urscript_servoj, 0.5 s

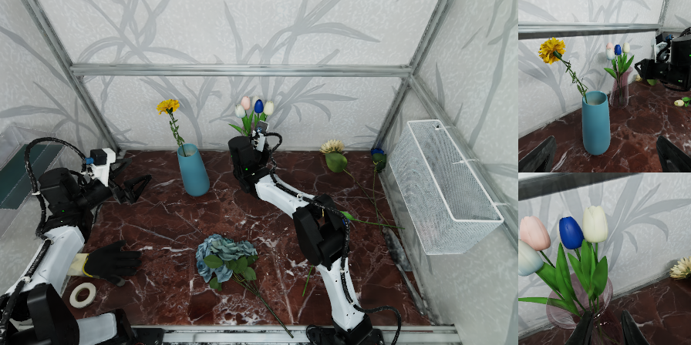R joints 35 126 102 10 51 23, 567 -68 239, 94 -28 -17, -31 -93 -19, 23. L joints 19 73 49 13 58 8, 378 282 299, 76 -64 -10, -65 -76 2, 95. Camera -115 -63 885, 64 0 -77, 0 -100 0
servoj([0.6180, 2.2010, 1.7784, 0.1680, 0.8854, 0.3957]) # right
rq_move(192) # right
servoj([0.3383, 1.2724, 0.8568, 0.2346, 1.0186, 0.1355]) # left
rq_move(1) # left

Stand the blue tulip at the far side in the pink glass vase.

servoj([0.5984, 1.9560, 1.5608, -0.2012, 0.8697, 0.6920]) # right
rq_move(0) # left
